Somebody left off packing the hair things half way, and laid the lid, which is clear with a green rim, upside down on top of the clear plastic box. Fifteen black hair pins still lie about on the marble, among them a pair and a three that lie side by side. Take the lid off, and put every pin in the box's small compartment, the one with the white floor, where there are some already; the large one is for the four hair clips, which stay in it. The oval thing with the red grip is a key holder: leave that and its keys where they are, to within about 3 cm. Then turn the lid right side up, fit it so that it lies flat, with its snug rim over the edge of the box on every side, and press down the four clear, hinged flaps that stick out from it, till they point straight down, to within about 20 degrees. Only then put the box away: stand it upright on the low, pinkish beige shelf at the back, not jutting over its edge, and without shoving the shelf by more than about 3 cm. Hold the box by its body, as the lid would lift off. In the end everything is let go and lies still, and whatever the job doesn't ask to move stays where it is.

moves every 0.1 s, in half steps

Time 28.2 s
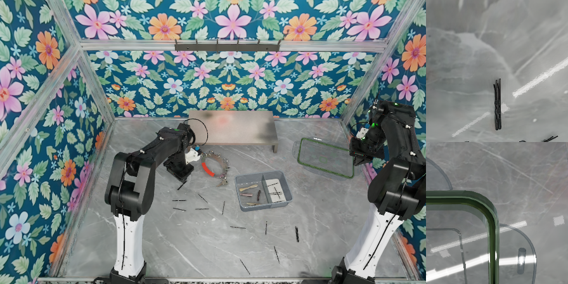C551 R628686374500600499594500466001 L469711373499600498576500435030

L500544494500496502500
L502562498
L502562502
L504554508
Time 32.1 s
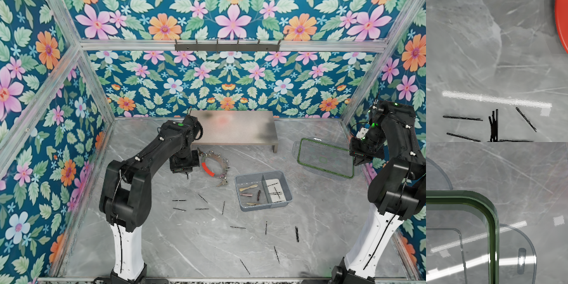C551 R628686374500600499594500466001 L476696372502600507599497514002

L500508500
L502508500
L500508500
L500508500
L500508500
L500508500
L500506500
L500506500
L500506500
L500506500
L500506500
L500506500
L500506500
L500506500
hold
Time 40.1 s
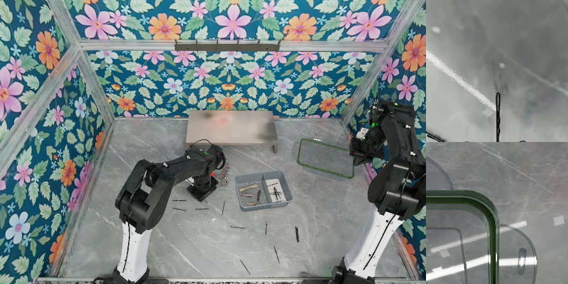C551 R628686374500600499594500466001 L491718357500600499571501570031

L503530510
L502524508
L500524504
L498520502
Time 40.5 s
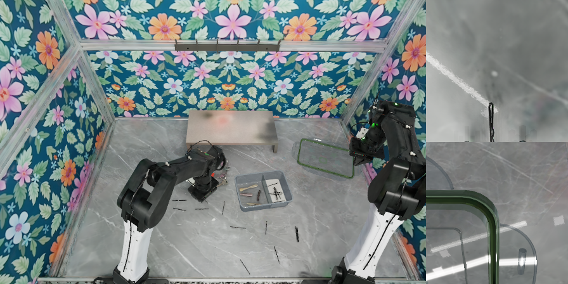C551 R628686374500600499594500466001 L491720358500600499571500570031

L498512502
L498504502
L498504500
L498504500
L498504500498498502468
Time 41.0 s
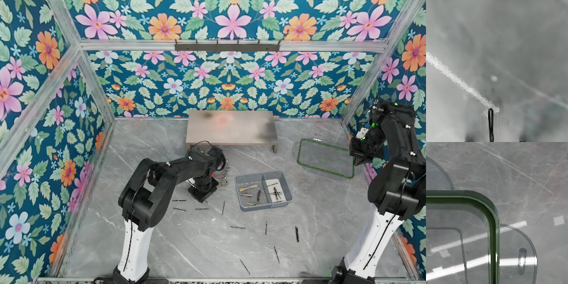C551 R628686374500600499594500466001 L491721358500600499572500570022

L498504500498498502468
L498504500498498502486
L498504500
L498504500
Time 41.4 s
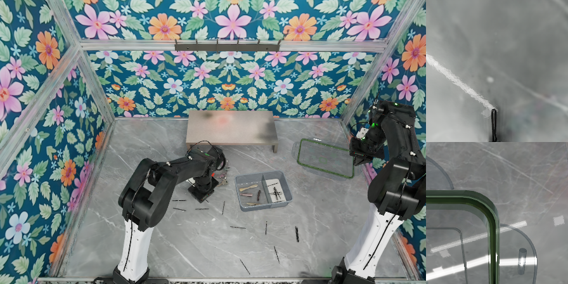C551 R628686374500600499594500466001 L491721358501600499572500570001

L498504500
L498488500
L498472500
L506436500504530500499
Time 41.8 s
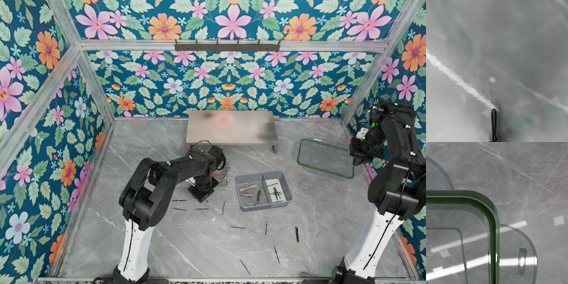C551 R628686374500600499594500466001 L491720358500600498572502569001

L514400503510560497499
L530376506514590495499
L540358504519608491499
L542372502518594493499
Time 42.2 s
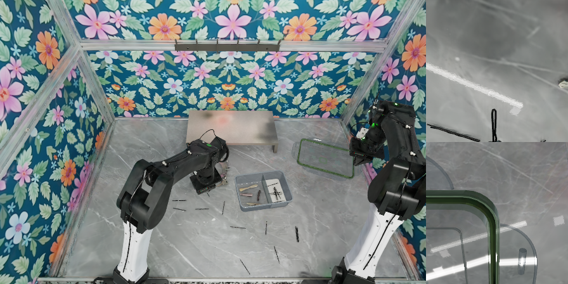C551 R628686374500600499594500466001 L495708360502600501592498539001

L536394494514574495499
L519428491510546497499
L509448490508528498499
L504456494508516496499
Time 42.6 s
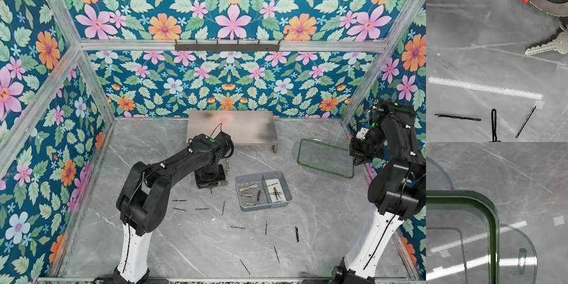C551 R628686374500600499594500466001 L497702360502600502598498517001

L506456498508510494499
L508456500510508495499
L510456501510506493499
L510458503510504493499
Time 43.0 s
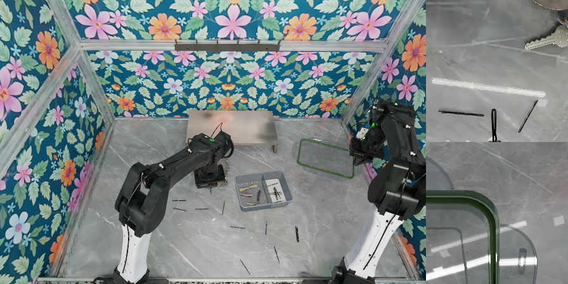C551 R628686374500600499594500466001 L497700359502600503599497514001

L508468504508502494499
L506484504
hold
L500506498
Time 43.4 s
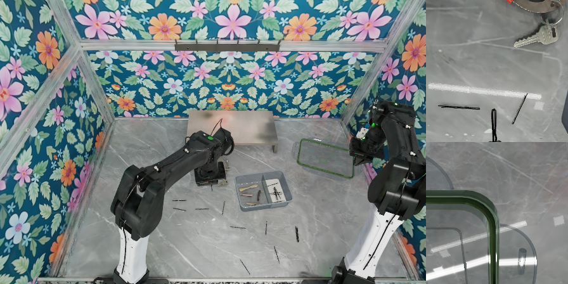C551 R628686374500600499594500466001 L498696359505600506599495513001

L498508498
L498508500
L498508500
L498506500
L498508500
L498506500
L498506500
L498506500
L498506500
L498506500
L498506500
L498506500
L498506500
L498506500
L514504501
L528502502502500498499
L572496504506498492499
L612482508513496485499
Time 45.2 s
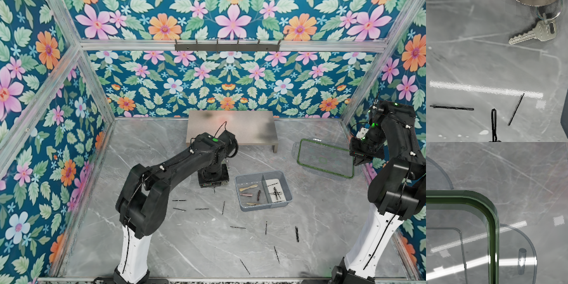C551 R628686374500600499594500466001 L503698359504600505599495513001

L653474517522494473499
L671472520526490467499
L679472522526488463499
L685470528528486462499
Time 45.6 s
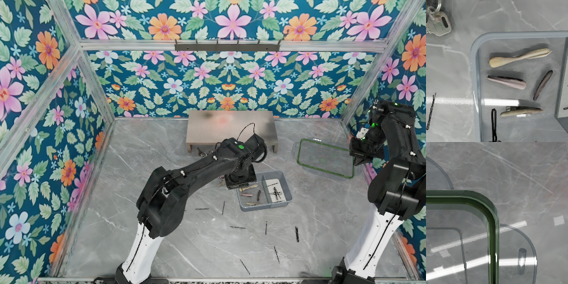C551 R628686374500600499594500466001 L529696359516597515598482512001

L677474530526486465499
L667476529522486469499
L635502530515488477499
L605526528509490484499
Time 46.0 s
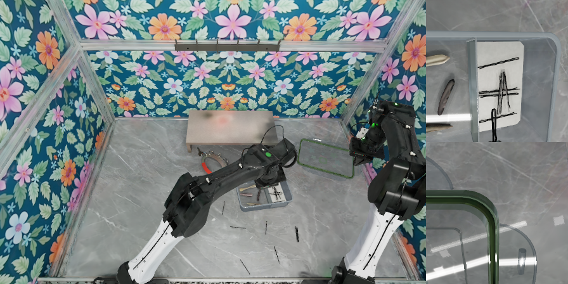C551 R628686374500600499594500466001 L554698362527593525594469513001

L565562528504492492499
L544584529504494494499
L529570522504496494499
L529548520507498490499
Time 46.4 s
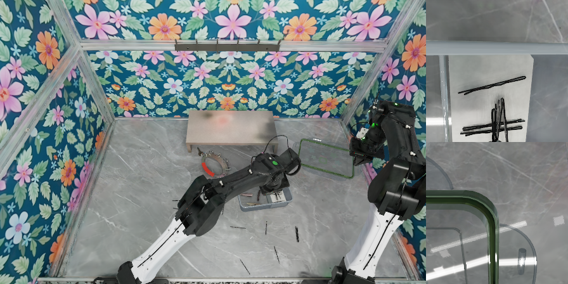C551 R628686374500600499594500466001 L558712364525594524594471516001

L527514518509498488499
L523496515509498488499
L519490513507500490514
L515488511506500492513
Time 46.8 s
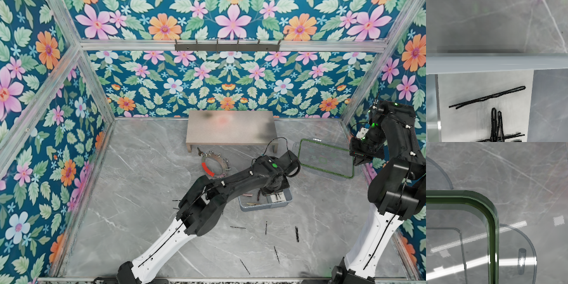C551 R628686374500600499594500466001 L560714365527593526594469516007

L512474507504500494511
L510458505504500494500
L500420498504500494500
L492384494504500494500
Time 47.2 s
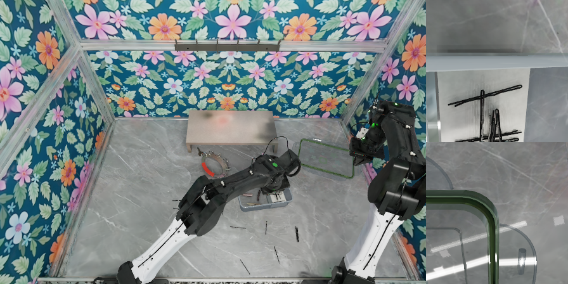C551 R628686374500600499594500466001 L559713365526593525594469516012

L465370490504500494500
L441356489506502492500
L395374488508526496521
L366400490508550502521
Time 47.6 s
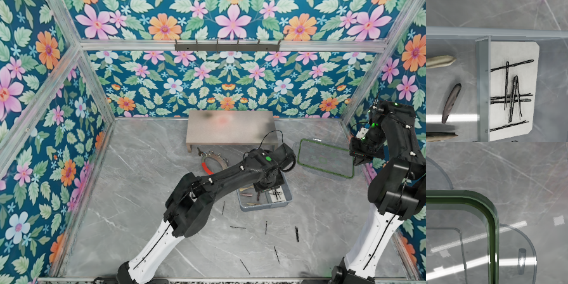C551 R628686374500600499594500466001 L547701361524594523596473512026

L350434498508578508511
L358452500509598511500
L374460491509614513500
L383462481509624515500
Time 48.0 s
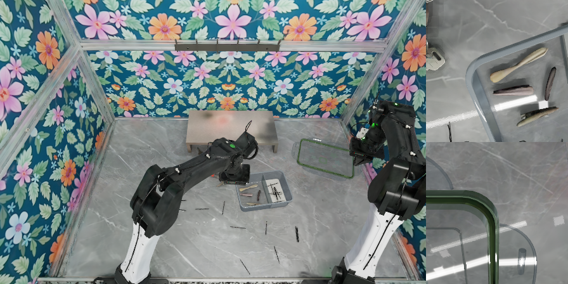C551 R628686374500600499594500466001 L520698363521597514595483475031

L385460475507628516500
L380464469505630520500
L374470467505630520500
L366476468503628522500
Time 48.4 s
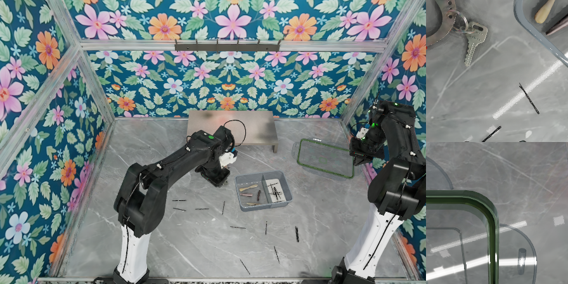C551 R628686374500600499594500466001 L501697361513599503567493426031

L360502468503628522500
L355526472505626524500
L367550474505610520500
L385560487507592514500
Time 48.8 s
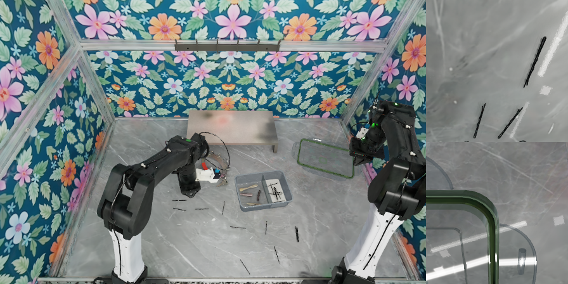C551 R628686374500600499594500466001 L477706355499600494522494403031

L424542504512564503500
L453520515514542497500
L485494521516526493500
L501480520514516493500
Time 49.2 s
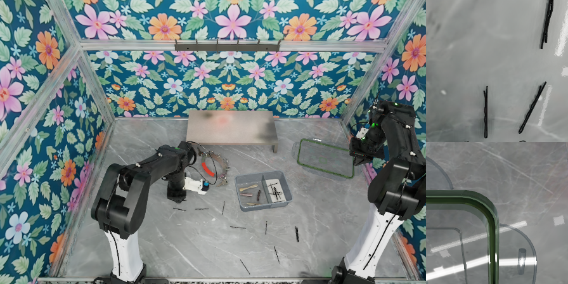C551 R628686374500600499594500466001 L468714355496600496503496400031

L507476512510510493500
L506478506506506494500
L504478502506504494500
L504478502504504494500
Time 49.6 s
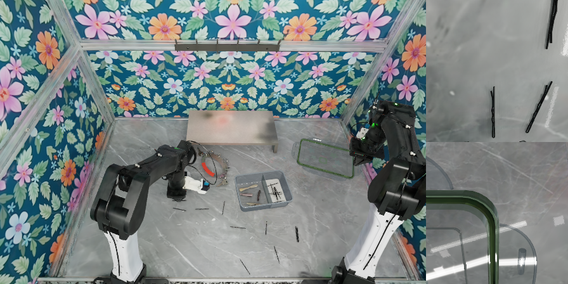C551 R628686374500600499594500466001 L468713356497600498500498400031

L504480500504502496500
L502488498
L502496498
hold
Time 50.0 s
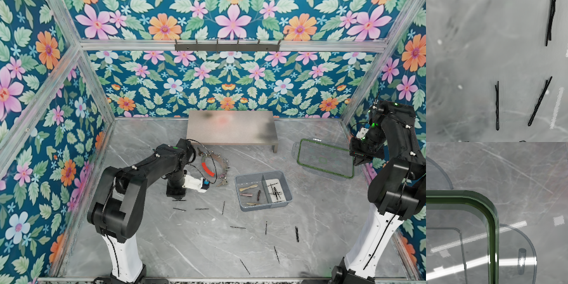C551 R628686374500600499594500466001 L469711357498600501499501400031

hold
L500510498
L496522500
L494544500498496500500
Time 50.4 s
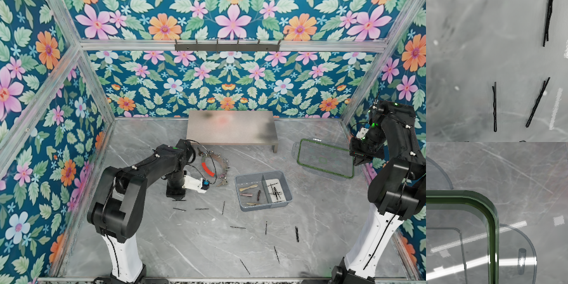C551 R628686374500600499594500466001 L468712356498600500499500400031

L492564500
L496564502
L500562504
L502544506
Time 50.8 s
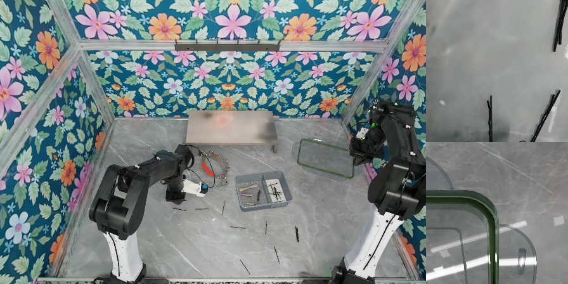C551 R628686374500600499594500466001 L467718356498600500500500400031

L502530506
L500524502
L498524498
L498524496
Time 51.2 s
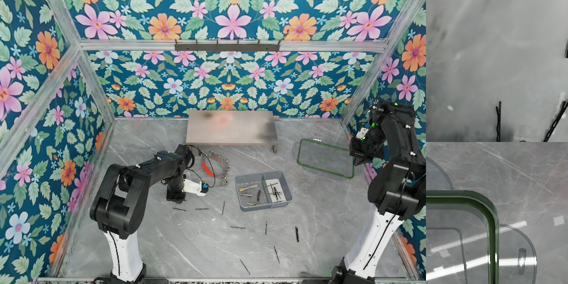C551 R628686374500600499594500466001 L468718357499600501500501400031

L498524494
L498520494
L498512496
L500504500
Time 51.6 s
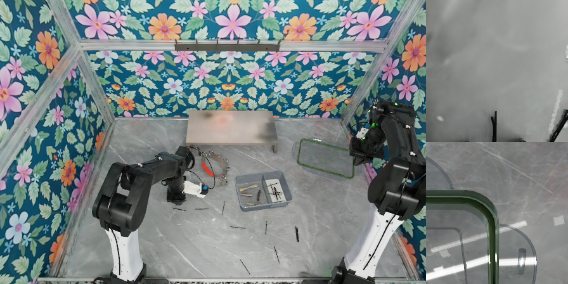C551 R628686374500600499594500466001 L467721356498600500500500400031

L500504500
L500504500500498500468
L500504500500498500468
L500504496498500500487
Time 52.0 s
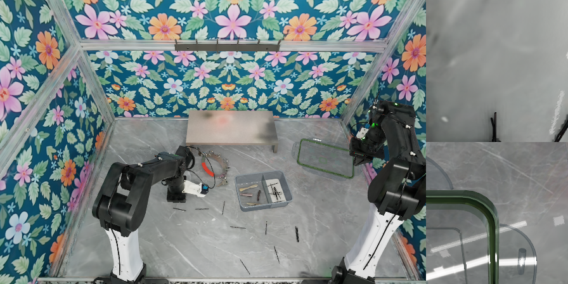C551 R628686374500600499594500466001 L468721357499600500500500400001

L498504494
L498504494
L498504494
L498492494
L498478494
L502452496500476498499
L508424498502452496499
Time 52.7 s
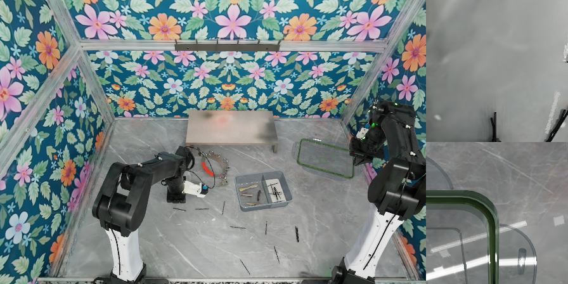C551 R628686374500600499594500466001 L467720355498600498505498400001

L518400507508418494499
L529380516517392491499
L533382514517384491499
L540392506515388491499
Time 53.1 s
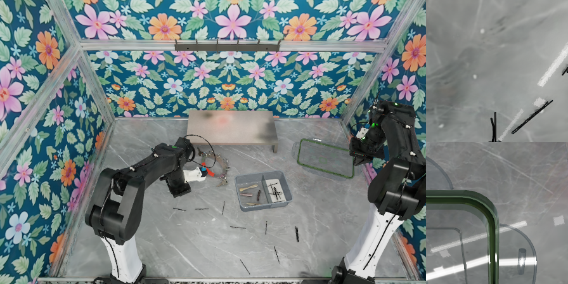C551 R628686374500600499594500466001 L470707357501600502550502413001

L536414504510410493499
L528428502508432494499
L516444503508456496499
L508452504508474496499
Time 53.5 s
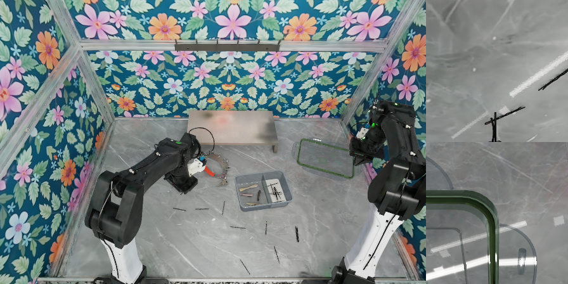C551 R628686374500600499594500466001 L474702356501600502574501433001

L506458506510486497499
L505460510512494497499
L507458512512496497499
L507458512514498497499
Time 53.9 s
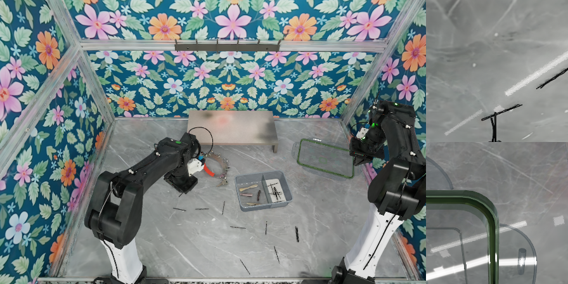C551 R628686374500600499594500466001 L474700356501600502577501437001

L507464512512500497499
L504478508508500498499
L500494504
hold
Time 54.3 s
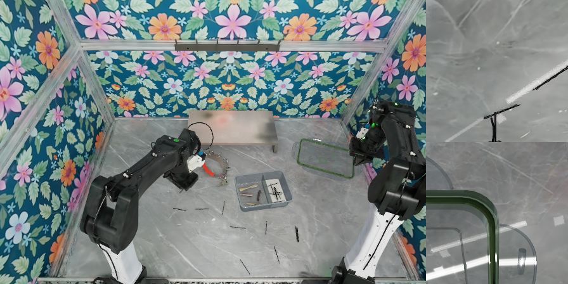C551 R628686374500600499594500466001 L475696357503600507578502437001

L498504500
L498504500
L498504500
L498504500
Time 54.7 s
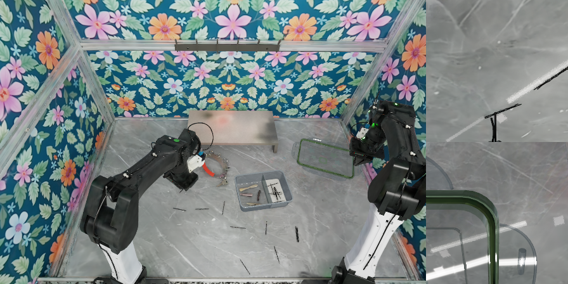C551 R628686374500600499594500466001 L475696357502600507578503437001

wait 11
L516502501500498500499
L534502500500496498499
L582498503501484490499
L622492507505472484499
L662486513508454472499
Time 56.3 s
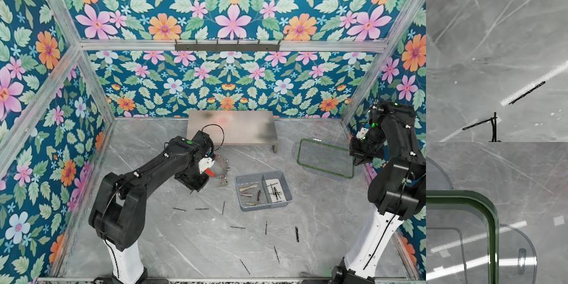C551 R628686374500600499594500466001 L487697356504600508580501441001

L684484512508438464499
L691482517508426456499
L697482519509420452499
L697480521507420452499
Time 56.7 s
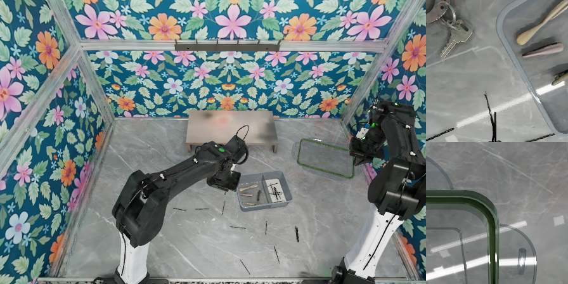C551 R628686374500600499594500466001 L516696356517597515593489465001

L699478523507422454499
L693478525506434462499
L685480525506446470499
L649506526505462480499
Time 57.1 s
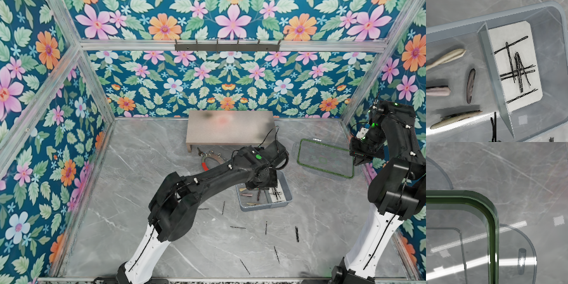C551 R628686374500600499594500466001 L549694358530592525595472489001

L611534522502474492499
L559580521498482500499
L535606524500488502499
L517596523500492502499
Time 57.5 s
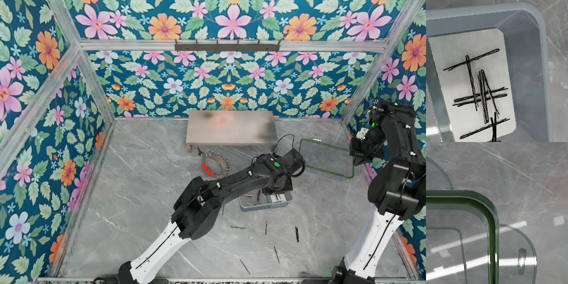C551 R628686374500600499594500466001 L560706359528593525596472497001

L519570523504494496499
L517534521506496494499
L513512519506496492499
L511502519506498494514
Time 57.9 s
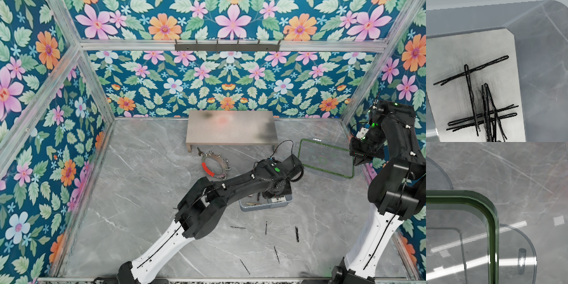C551 R628686374500600499594500466001 L561713360528593525596472498001

L507502514504498496513
L503488510504498496511
L502474508
L494436504
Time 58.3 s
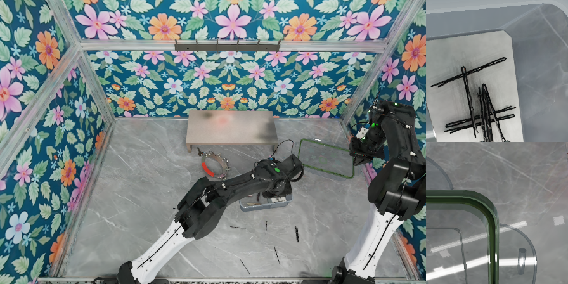C551 R628686374500600499594500466001 L561713360528592526596471498012

L486398497
L460376492504504498500
L439362489506512498500
L401380482506540504521
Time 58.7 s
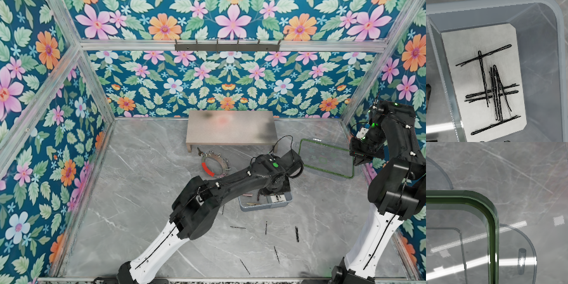C551 R628686374500600499594500466001 L555702358527593524596474495016

L373414479505566512521
L361452478505588520511
L369470475503604524500
L384474469503614524500
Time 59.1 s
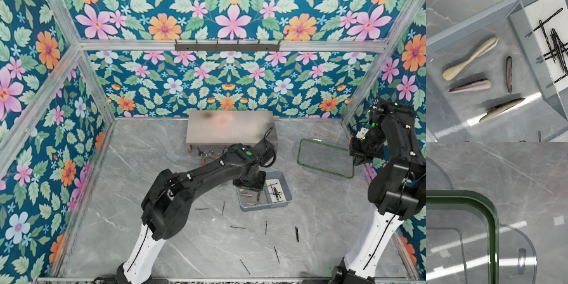C551 R628686374500600499594500466001 L532697357522596515591486461031

L388474464503620524500
L384478459503622526500
L382484457501624526500
L380508461501624526500
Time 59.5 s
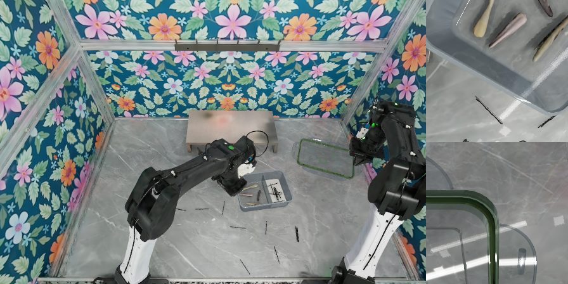C551 R628686374500600499594500466001 L515698353512599504558497419031

L376530463499622526500
L380550467501610524500
L389558476503596520500
L422540490506568508500
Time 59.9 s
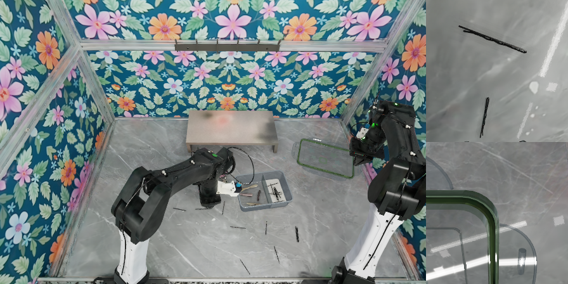C551 R628686374500600499594500466001 L494710346497600495514496401031

L452522503510542499500
L483498513510524493500
L497484512510514493500
L505480510508510492500
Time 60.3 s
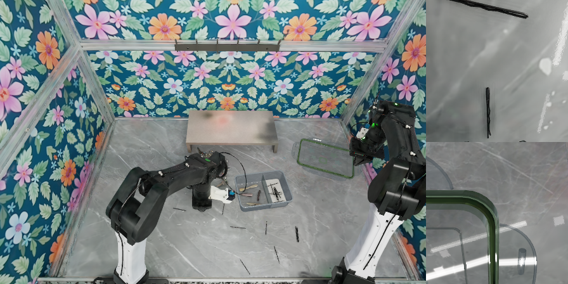C551 R628686374500600499594500466001 L490713347496600498502498400031

L504480504506506494500
L500480500504504496500
L500482498
L498484498
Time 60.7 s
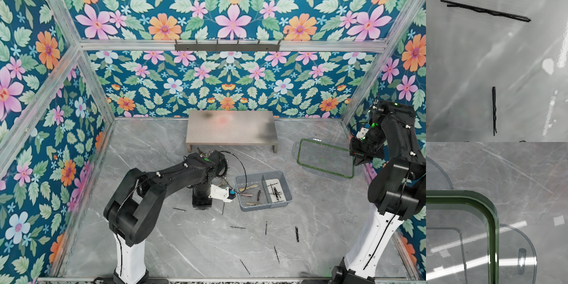C551 R628686374500600499594500466001 L491711348498600500500500400031

L498492496
L496498494
L496502494
L498502496
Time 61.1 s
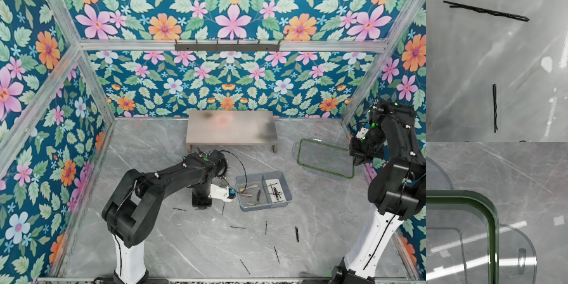C551 R628686374500600499594500466001 L491711347498600501499501400031

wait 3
L498510500
L496522502500498500500
L492544504500496500500
L492560508500494498500
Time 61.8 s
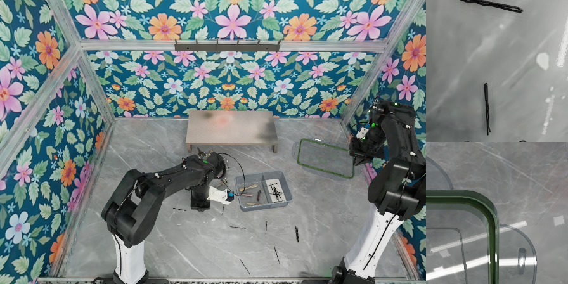C551 R628686374500600499594500466001 L489713346497600499500499400031

L497560512
L503554512
L507540510
L508530508
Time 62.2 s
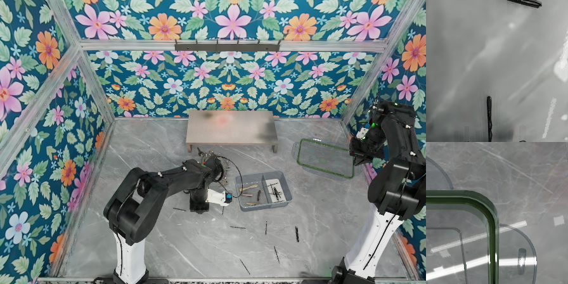C551 R628686374500600499594500466001 L488718347498600501501501400031

L506524506
L504522504
L502522502
L502522500
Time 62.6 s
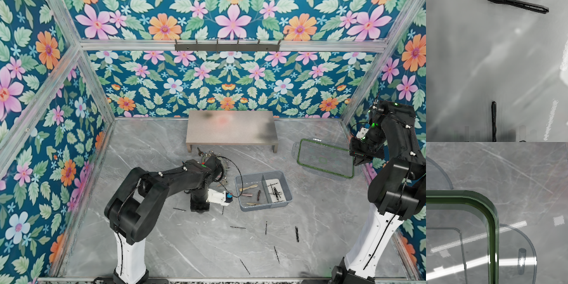C551 R628686374500600499594500466001 L489719347498600501501501400031

L502518500
L502510502
L502504502
L502504500
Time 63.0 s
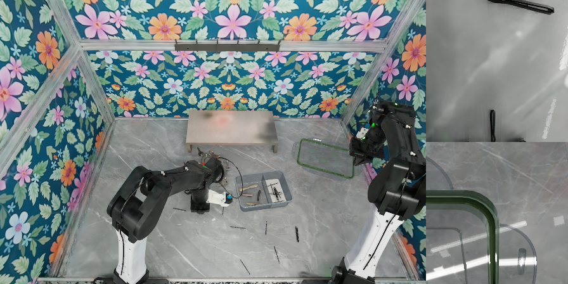C551 R628686374500600499594500466001 L489721347498600500501500400031

L502504500500498500468
L502504500500498500468
L500504498498500500487
L498504496
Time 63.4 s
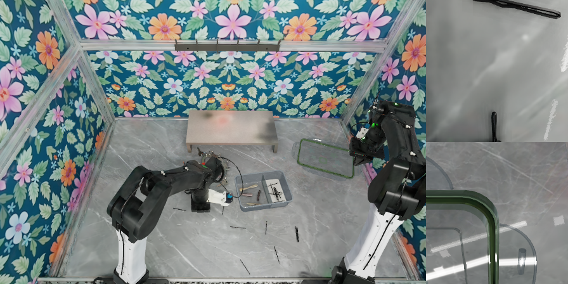C551 R628686374500600499594500466001 L489721348498600501501501400001

L500504496
L498504496
L498490496
L498478496
L504452498498476498499
L508424502502454496499
L519400511507418490499
